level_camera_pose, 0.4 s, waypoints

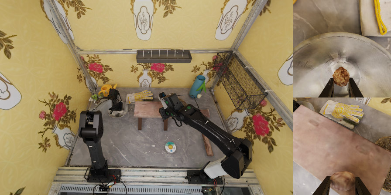R 92 661 431, -32 76 57, 88 1 48, 36. L -252 838 572, 2 92 38, 100 -1 -3, 21. Camera 890, -2 77 63, 100 2 0
R523665358468576557588501548036 L437710393502592538600499497021

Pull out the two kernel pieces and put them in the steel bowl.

R523668357470578555588500548030 L437715391501594533600499499016
